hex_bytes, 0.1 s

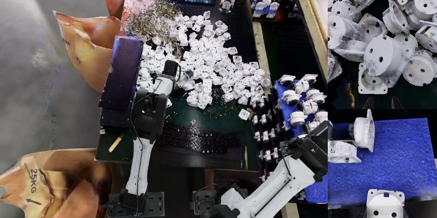R 440 671 112, 57 82 -6, -9 -2 -100, 41. L 79 919 522, 38 88 29, 62 -1 -79, 22. Camera 982, 0 90 43, 100 0 0

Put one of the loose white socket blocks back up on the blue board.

81D7E883780D8037F49F67F48098337FB7F97FEC32
